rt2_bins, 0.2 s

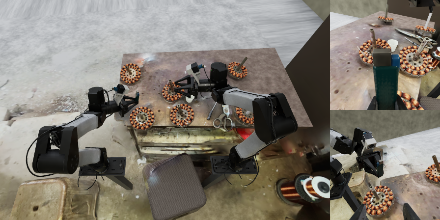R 299 -41 233, 5 99 -10, 98 -7 -19, 46. L 275 159 149, 45 -85 -29, -87 -49 9, 21. Camera -198 22 862, 51 -1 -86, -1 -100 0

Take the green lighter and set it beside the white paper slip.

0 128 152 125 134 120 150 132 123 122 134 115 123 114 255
